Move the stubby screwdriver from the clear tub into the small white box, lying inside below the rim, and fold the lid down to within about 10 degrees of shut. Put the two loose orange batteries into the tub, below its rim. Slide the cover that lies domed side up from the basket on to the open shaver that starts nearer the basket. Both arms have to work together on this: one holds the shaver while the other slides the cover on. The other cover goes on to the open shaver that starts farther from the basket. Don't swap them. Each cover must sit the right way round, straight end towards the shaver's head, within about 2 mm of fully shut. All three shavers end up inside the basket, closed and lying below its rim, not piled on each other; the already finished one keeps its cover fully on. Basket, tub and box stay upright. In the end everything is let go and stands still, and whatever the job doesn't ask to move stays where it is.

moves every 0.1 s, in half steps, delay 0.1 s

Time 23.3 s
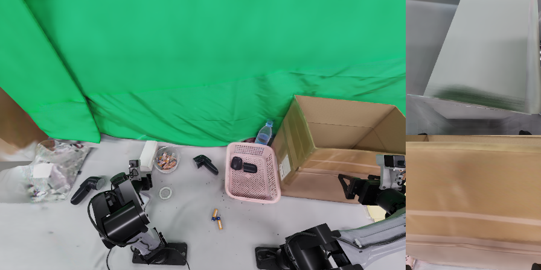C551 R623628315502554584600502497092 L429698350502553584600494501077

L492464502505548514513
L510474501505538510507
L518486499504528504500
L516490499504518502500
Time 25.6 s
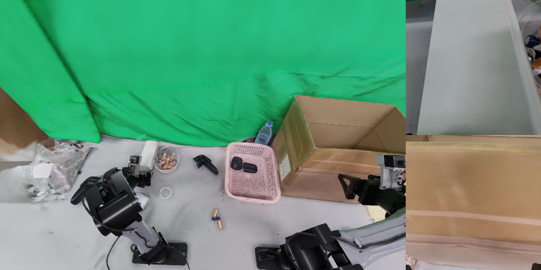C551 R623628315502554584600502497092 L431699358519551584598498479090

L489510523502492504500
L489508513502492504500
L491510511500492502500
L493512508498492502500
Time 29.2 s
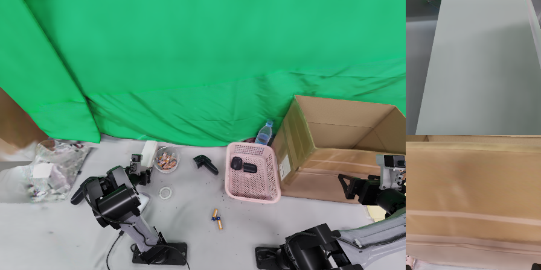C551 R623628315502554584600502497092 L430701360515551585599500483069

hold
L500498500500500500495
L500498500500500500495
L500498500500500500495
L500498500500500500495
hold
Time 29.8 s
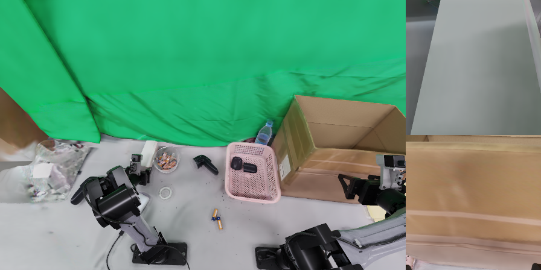C551 R623628315502554584600502497092 L430701360515551585599500483063

hold
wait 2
L500498500500500500495
L500498500500500500508
hold
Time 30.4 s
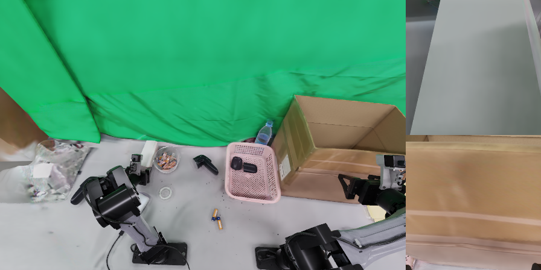C551 R623628315502554584600502497092 L430701360515551585599500483062

hold
hold
hold
hold
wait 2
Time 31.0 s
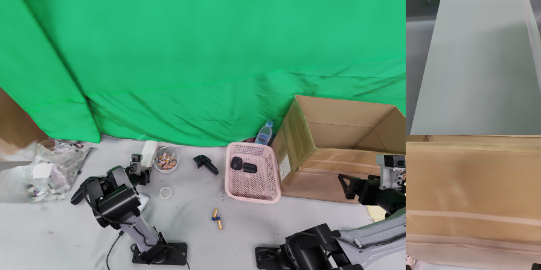C551 R623628315502554584600502497092 L430700360515551585599499483062

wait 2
L495498488500488502500
L493498476500474500500
L490498469500464502500
L486498475502460502500
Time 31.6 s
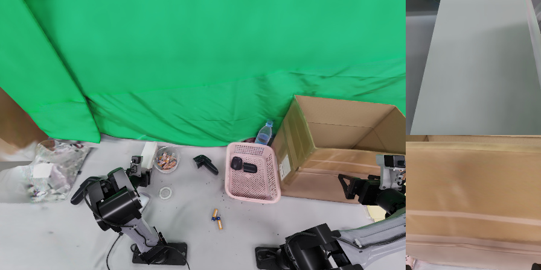C551 R623628315502554584600502497092 L431701356509552585599499490062

L481498489504468504500
L480496497504478504500
L480498501502484504523
L480498501502488504523
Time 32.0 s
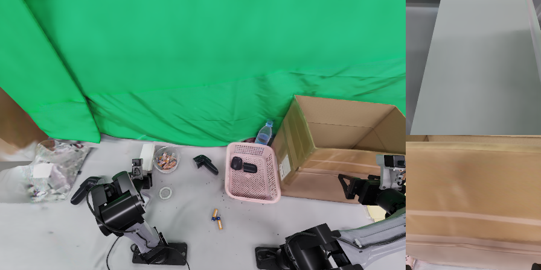C551 R623628315502554584600502497092 L431701355501552586600499500078

L484496503502490504513
L488496503504492504500
L490496503504494502500
L494498502
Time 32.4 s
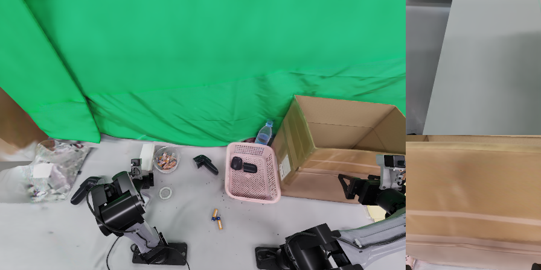C551 R623628315502554584600502497092 L429700355498551586600500503085

hold
L500504500
L502506498
L502508498
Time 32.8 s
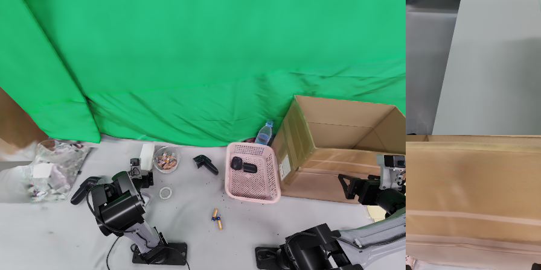C551 R623628315502554584600502497092 L429699355496549587600501504085

L502508498
L502508498
L502504498
hold
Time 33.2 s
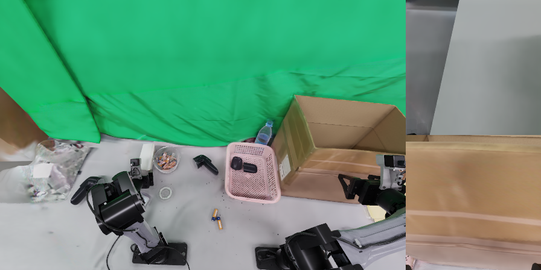C551 R623628315502554584600502497092 L429700355497550587600500504085

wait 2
L504502500498500500495
L508502500498500500495
L508500500498500500495
L506500500500500500495
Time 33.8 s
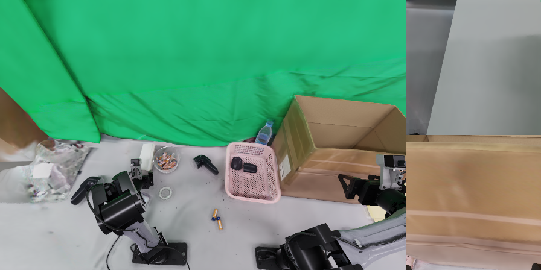C551 R623628315502554584600502497092 L430700355497551586600500503080

L502498500500500500495
L500496500500498500495
L498496502500500502495
L500496502500500502495
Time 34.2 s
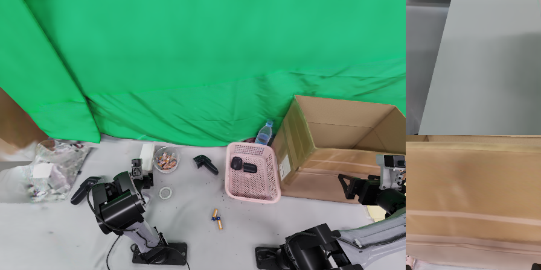C551 R623628315502554584600502497092 L430701355497551586600500503072

L500496502500500502495
L500496502500500502495
L498496500500500500495
L498496500500498500495
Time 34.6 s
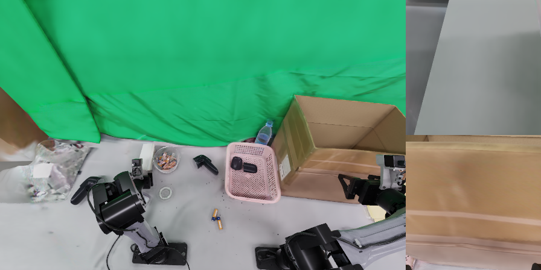C551 R623628315502554584600502497092 L430701355497551586600500503065

L498496500500500500495
L498496500500500500495
L498496500502500500495
L498496500502500500495
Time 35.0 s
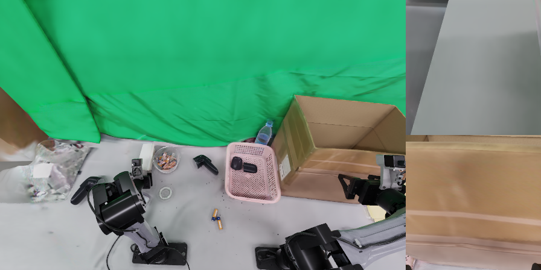C551 R623628315502554584600502497092 L430701355497551586600500503063

L498498502502500500508
hold
L492498500502494500500
L484496501502488500500
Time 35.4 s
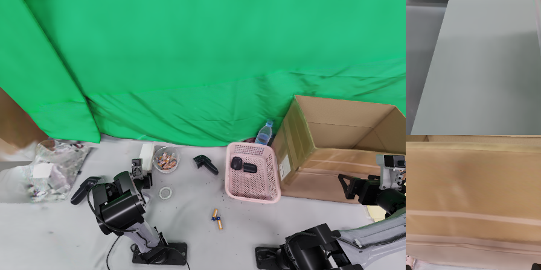C551 R623628315502554584600502497092 L430701355497551586600500503063

L486498501502488500500
L488496501502492502500
L490496501502494502514
L492496500502496502507
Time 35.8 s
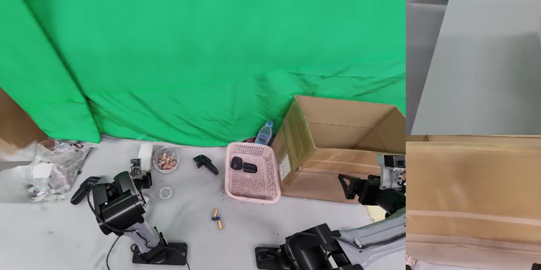C551 R623628315502554584600502497092 L429701355494552585600499507068

L494496502
L496496502
L496496502
L498496502
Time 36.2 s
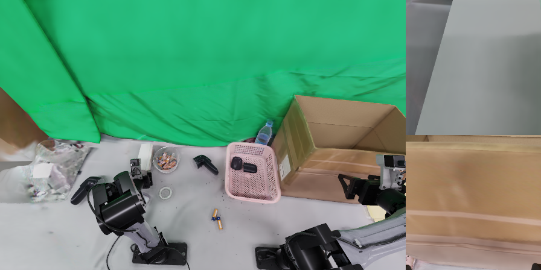C551 R623628315502554584600502497092 L428701355493551586600500508071

hold
hold
hold
hold
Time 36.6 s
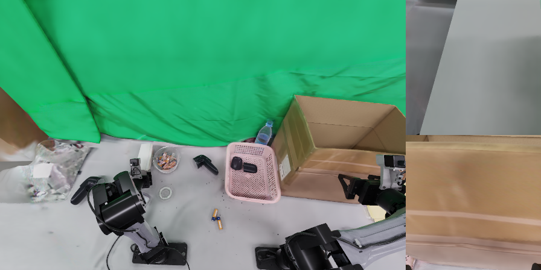C551 R623628315502554584600502497092 L428700355492551586600500509071

hold
L503494486
L502486472
L503478458
L505478450
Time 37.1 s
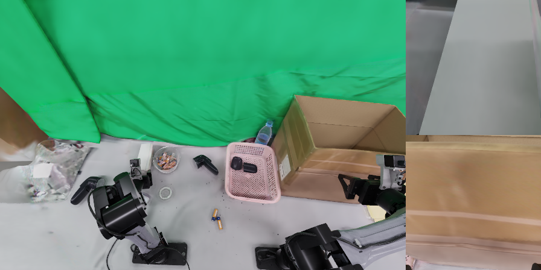C551 R623628315502554584600502497092 L428696352490548587599502510071

L513474445486506495500
L521466445476508494500
L524464460467510492495
L523470477459512489495
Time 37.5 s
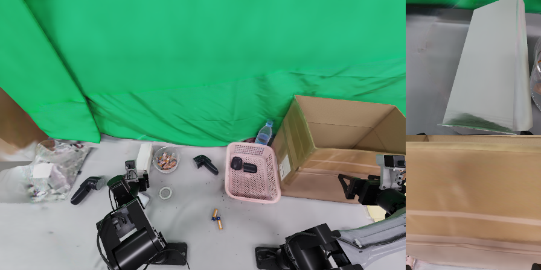C551 R623628315502554584600502497092 L427683347488549586599505511067

L521482485451510485495
L523490483447508485495
L529484508433510488495
L528476534421510489495
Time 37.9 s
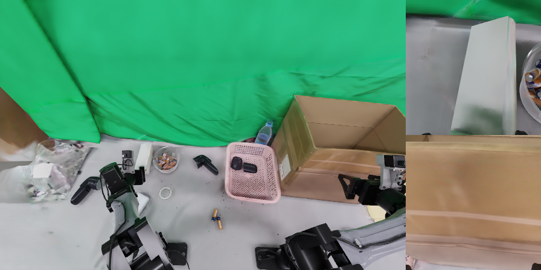C551 R623628315502554584600502497092 L428676349492562578600504508062

L523484553415510491495
L521510543413504491495
L519534509421500491495
L515536487433500492495
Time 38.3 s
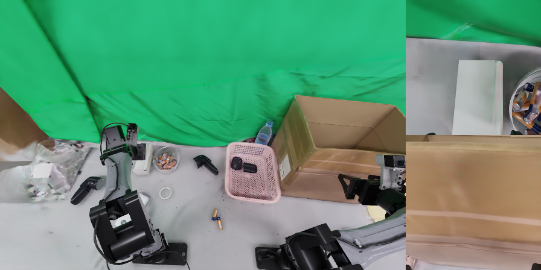C551 R623628315502554584600502497092 L430668367496582557600505500055

L512532467451498491495
L510526463465498492495
L512524465474498494495
L510520473480500493495
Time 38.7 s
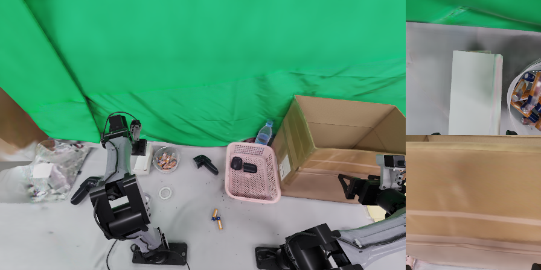C551 R623628315502554584600502497092 L430670365497589545600503500048

L509516481484500495495
L509514485486500495495
L507512488488500495495
L507510488490500497495
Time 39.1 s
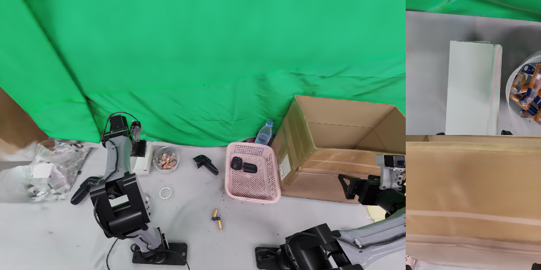C551 R623628315502554584600502497092 L431671363498591541600502500041

L503506492494500498495
L502502494496500498495
L500500500498500500495
L500500502500500500495
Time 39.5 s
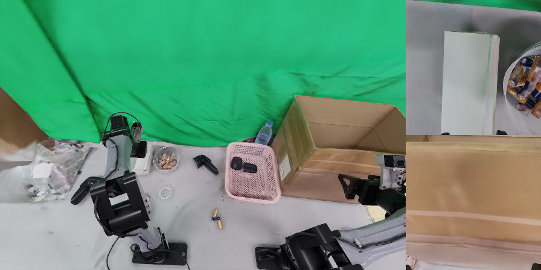C551 R623628315502554584600502497092 L432672362499592538600501500033

L500500500500500500495
L500502500500500500495
L500500500502500500495
L500500500502500500495
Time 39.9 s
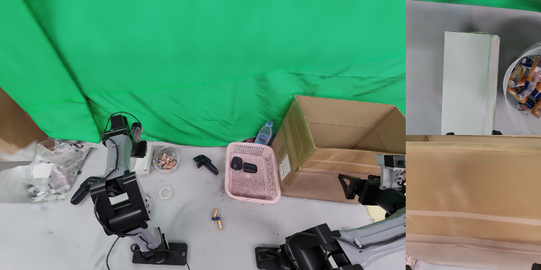C551 R623628315502554584600502497092 L432672362499592538600501500027

L500502500500500500495
L500502500500500500495
L500502500500500500495
L500502500500500500495
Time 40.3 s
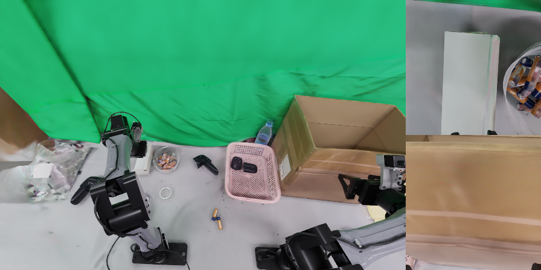C551 R623628315502554584600502497092 L432672362499592538600501500019

L500500500500500500495
L500500500500500500495
L500500500500500500495
L500502500500500500495
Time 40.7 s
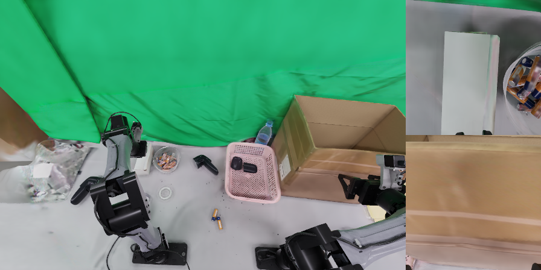C551 R623628315502554584600502497092 L432672362499592538600501500013

L500500500500500500495
L500502500500500500495
hold
hold
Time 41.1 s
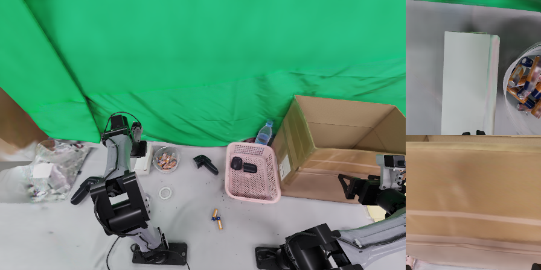C551 R623628315502554584600502497092 L432672362499592538600501500004

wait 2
L498524508500506500500
L495548514502512500500
L493566518502514500500
L493570520502518500500
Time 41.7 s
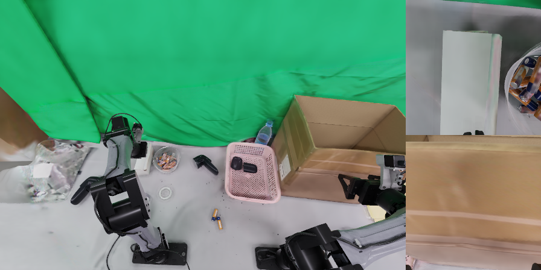C551 R623628315502554584600502497092 L431679362500594535600501498004

L495554522506516500500
L495542522510512499500
L497536516510510499500
L497536514508508500500
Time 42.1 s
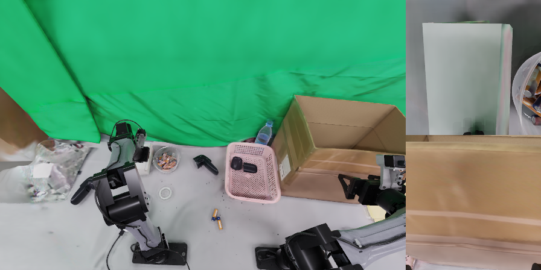C551 R623628315502554584600502497092 L431686364501594535600501494004

L497524512508506500500
L497514512506506500500
L497504510506506500500
L498502508506506498500
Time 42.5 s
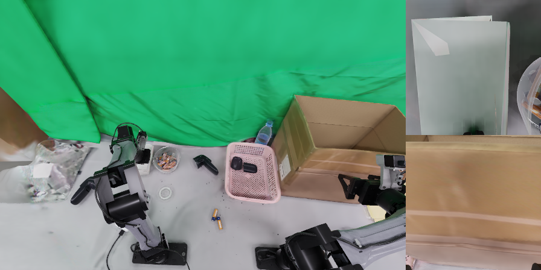C551 R623628315502554584600502497092 L431689364501593536600501494004

L498504506506506498500
L500504504504506498500
L498504502
L498504502
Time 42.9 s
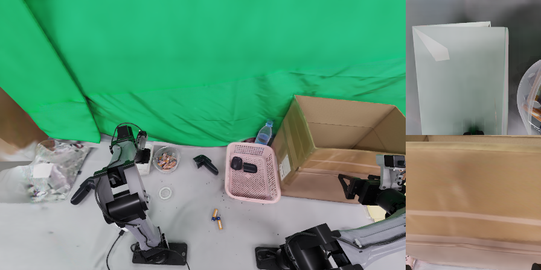C551 R623628315502554584600502497092 L431689365502593538600501492004

L498504502
hold
hold
hold
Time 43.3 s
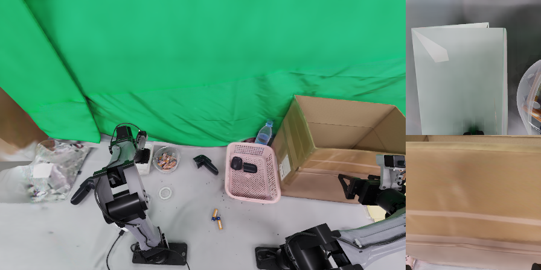C551 R623628315502554584600502497092 L431689365503592539600501491004

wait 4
R507514488494506502488 L500476498
R514528475486512505488 L502450498
R527556452475524510494 L523430485496498502506
R536580436465532512500 L542414469494498502506
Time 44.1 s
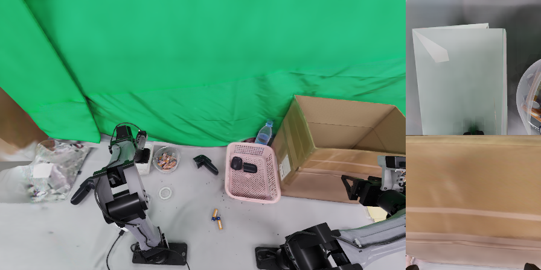C551 R625630313506556582600501492080 L431687366503592538600500491006

R543606413453540519500 L582420437490498507523
R548620399445546521500 L617420415491496509520
R551628387441548524500 L638438393489496511510
R553634381437550526500 L637462375483494509500
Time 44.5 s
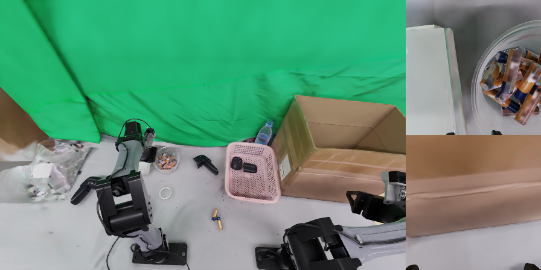C551 R632645300515574565595507470080 L448678359502593537599503485029

R555630378439548526500 L626482370480492507500
R557626380439546522500 L618488368482490507500
R551612393445540517500 L614490369486492507500
R546600405451536513500 L610490371490492507500
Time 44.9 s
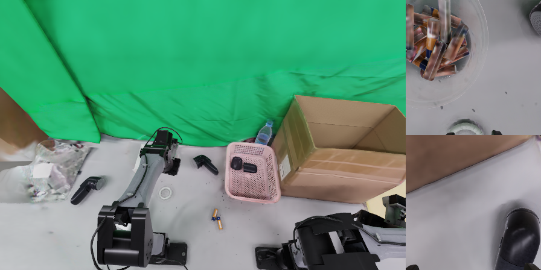C551 R638664284514591539585509448080 L473678342504596529597503478029

R537574426460528508500 L606494369492494504500
R530556440468522506500 L600498372494494502500
R521536459478516501500 L594502374498494502500
R512524471484510501500 L591506380502492500500
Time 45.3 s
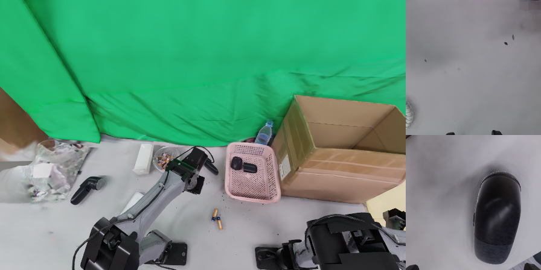C551 R642672276513596524579505439080 L497680322507597525594501467029

R505516480490508501500 L580510395506490500500
R503514484492506500500 L571512409510486499500
R501514486492504502500 L548508441510484499500
R501514486492504502500 L534506466512482497500
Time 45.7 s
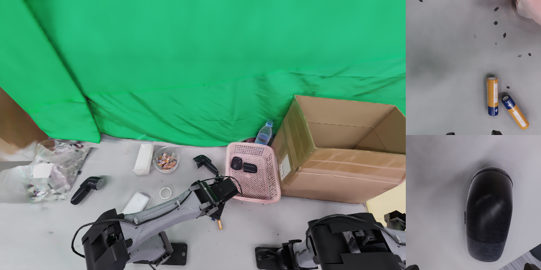C551 R643673275514597522578503438080 L514685303508597523592501460029

R501510488494504502500 L512496493512482497500
R500508492 L498490504512484497500
R500504496 L493486508510488499500
L488486507510490501500
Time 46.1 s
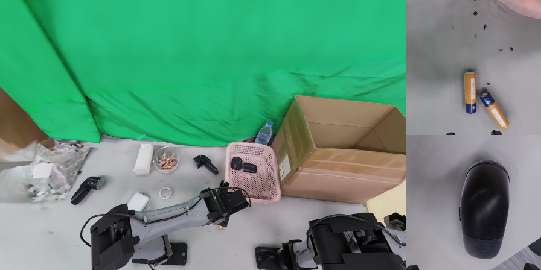C551 R643674273514597519577502436080 L516686302509597524594500465029

L488486507510494501500
L488486505510494501500
L488488505508496502500
L490488503506496502500
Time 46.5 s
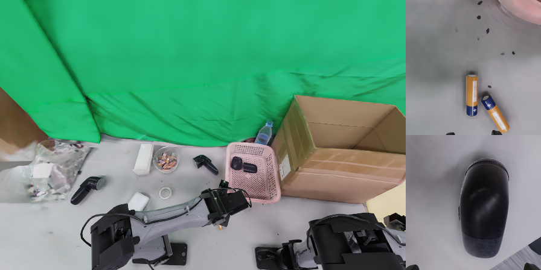C551 R643674273513597519577502436080 L516686303508596527594502467029

L492490500
L494492498
L494496498
L494498498
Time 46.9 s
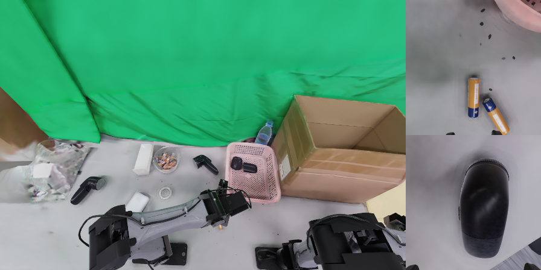C551 R643674273513597519577502436080 L515684303508595530595502468029

L496500498
hold
hold
hold
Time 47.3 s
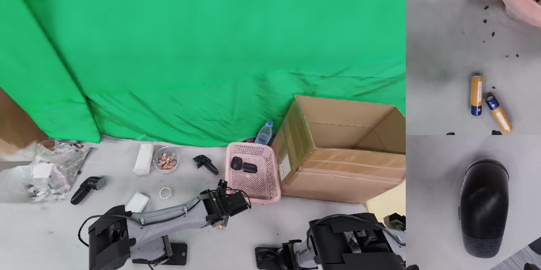C551 R643674273513597519577502436080 L514685303507595529595503468029

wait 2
R510524503 L504520504498504498495
R520548505 L506540506496504498495
R526570506 L509562509496506498500
R531576508502498498500 L515576513496506498500
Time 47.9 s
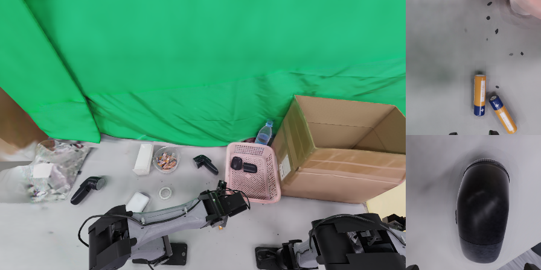C551 R644681273511598519577504436080 L513688303505596529595504468024

R531568512502498494500 L523576517496506496500
R531560516501498490500 L529572518496506494500
R527552516501498490500 L529554518497506490500
R525548516500498492500 L527544514499506490500
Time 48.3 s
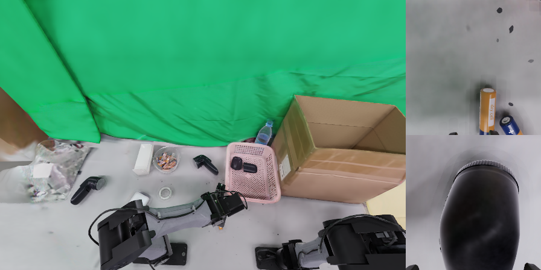C551 R646692275511598519577504436080 L513698305503596527594506467024

R521530513500500494500 L523536511499506490500
R515516509500500494500 L521536509498504494500
R508504503 L516530507496504494500
R502504502 L512524503496504496500
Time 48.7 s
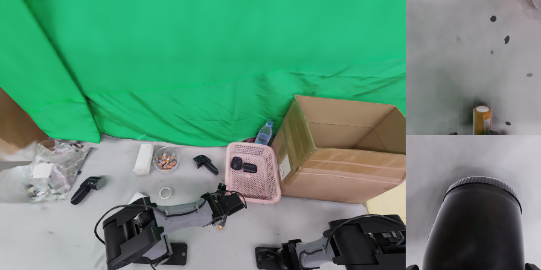C551 R649695276513597520577503436080 L515701307506596528594504467024

R500504502 L508520502
L508518498
R500500502500498498494 L506518498496502498494
R500500502500498498494 L506518498496502498494
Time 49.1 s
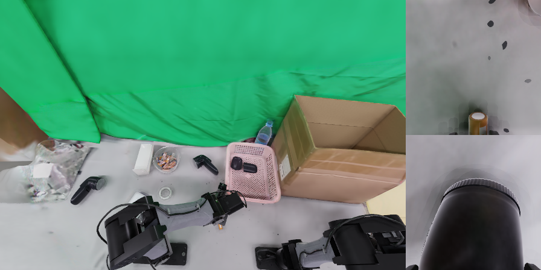C551 R649696276513597520577502436078 L516702307507596528594503466022

R500500502500500500488 L504514498496502498488
R500498502500500500488 L504508500498502498489
R500498500500500500488 L504504500500502498491
R500498500500500500488 L502502500500500500492
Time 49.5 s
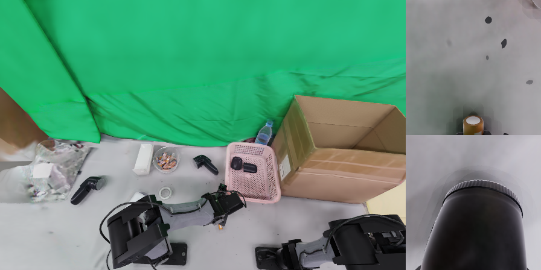C551 R649696276513597520577502436061 L516703307507596527594502465014

R500498498500500500488 L502502500500500500495
R500498498500500500488 L502502500500500500495
R500498500500500500494 L502502500500500500504
R500498500500500500494
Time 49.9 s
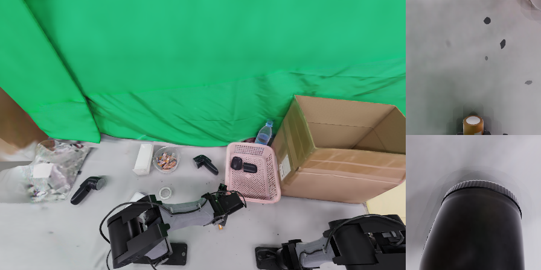C551 R649696276513597520577502436057 L516703307508596527594502465014

R500498500500500500494
R500498500500500500504
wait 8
R502476500 L498478502
R502452500 L496454504
R502426500 L476434528496504502500
R502404500 L457418551496508502500
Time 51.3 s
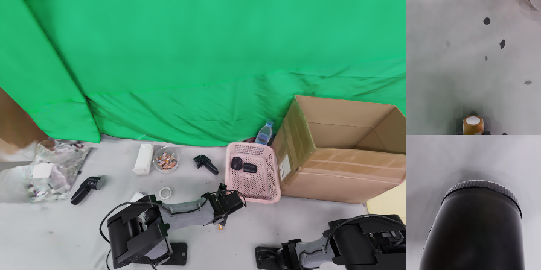C551 R650690276515597520577501436057 L515700310508596526594501466014

R478400507498490496500 L425412579494514504500
R453406515496478498500 L403420586491524511500
R412418530492458498500 L389432591491530513500
R386424541488440495500 L387438589491536511500
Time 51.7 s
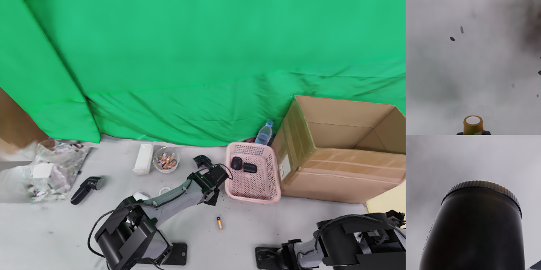C551 R647677278518596520582496442057 L501691327506597525595503468014

R363430549485422491500 L387448585491540509500
R347438550485412489500 L391456585490544507500
R333456546488408493500 L393458585494546502500
R326472543488406497500 L395458585496546498500
